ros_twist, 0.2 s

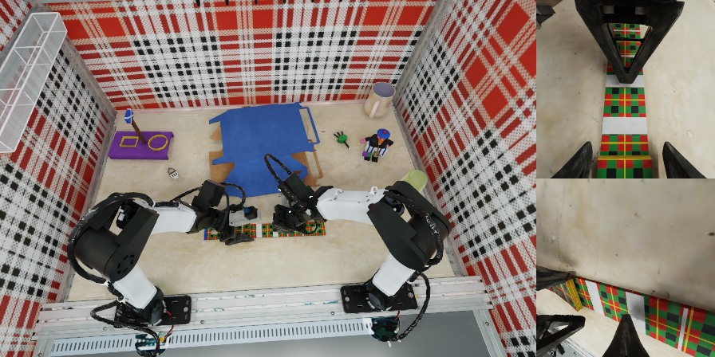R 218 -39 22, 2 50 -86, -12 -86 -50, 0. L 219 41 22, -3 -75 -66, -100 2 2, 64. Camera -111 3 874, 51 -3 -86, -6 -100 0

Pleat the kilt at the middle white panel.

right_twist: {linear: {x: 0.000, y: -0.001, z: 0.000}, angular: {x: 0.00, y: 0.00, z: 0.00}}
right_gripper: {position: 0.000}
left_twist: {linear: {x: -0.003, y: -0.003, z: 0.002}, angular: {x: 0.01, y: -0.01, z: -0.01}}
left_gripper: {position: 0.066}
